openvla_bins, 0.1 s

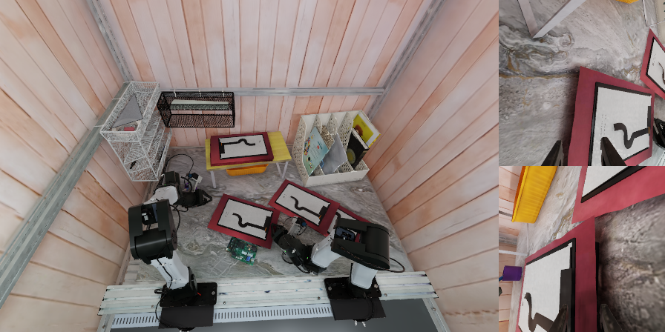R 113 272 899, -37 -36 86, 56 65 51, 26. L -188 154 920, 63 17 76, 77 -29 -57, 32. Camera 896, 2 -62 -78

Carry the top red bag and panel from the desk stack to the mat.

128 128 128 128 127 128 73 122 122 122 125 118 133 90
